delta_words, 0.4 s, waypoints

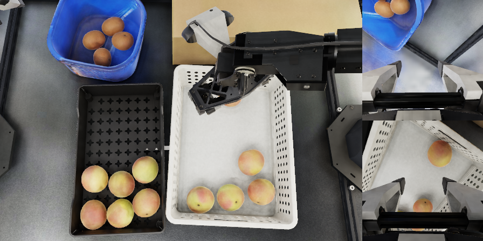R 102 565 221, 3 99 11, 88 -8 47, 60. L -330 508 368, 24 87 44, -84 41 -35, 61. Camera 691, 2 96 28, 100 -2 0

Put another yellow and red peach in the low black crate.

R right 24 down 20 away 25 tipaway 2 cw 11 open 1 L right 0 close 1
